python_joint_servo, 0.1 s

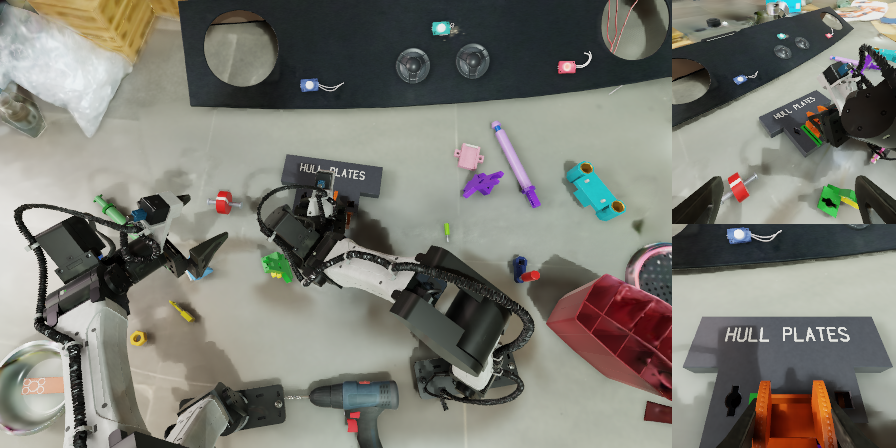R joints 46 113 62 -6 49 48, 387 -8 70, 80 -26 -54, -30 -95 1, 44. L joints 25 77 53 -34 66 55, 324 209 223, 58 -74 -35, -79 -62 1, 94. Camera 87 17 829, 30 -5 -95, -15 -99 0
right.servo_j([0.811, 1.972, 1.091, -0.098, 0.859, 0.833])
right.gripper.move(0.044)
left.servo_j([0.430, 1.353, 0.929, -0.592, 1.150, 0.963])
left.gripper.move(0.094)

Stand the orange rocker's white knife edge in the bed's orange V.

right.servo_j([0.816, 1.973, 1.084, -0.083, 0.862, 0.839])
right.gripper.move(0.000)
